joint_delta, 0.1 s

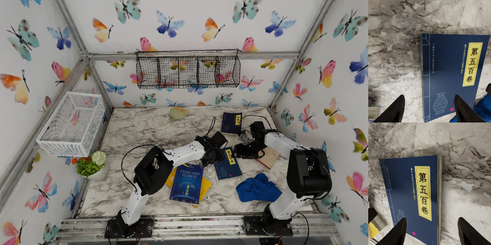R joints 4 99 63 -47 -21 -2, 319 -234 58, 11 38 -92, 10 -92 -37, 66. L joints -53 122 95 -38 2 -64, 299 -100 58, 22 -34 -92, 14 -92 37, 66. Camera -122 64 878, 64 -1 -77, -2 -100 0

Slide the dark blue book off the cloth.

R507502494507496501499 L495514512508508502501
